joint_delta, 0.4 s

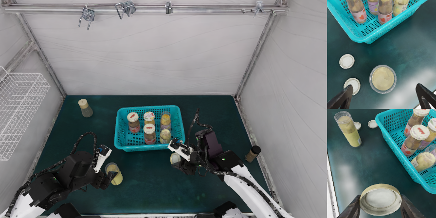R joints 24 55 44 -40 -29 -30, 205 -115 190, 30 67 -68, 91 -41 0, 55. L joints -41 37 38 -48 -6 -5, 177 168 178, 58 -37 -73, -55 -83 -1, 88. Camera -127 -50 895, 65 -2 -76, -1 -100 1

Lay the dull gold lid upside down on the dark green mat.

R461549492393561415488 L505519403603491503501
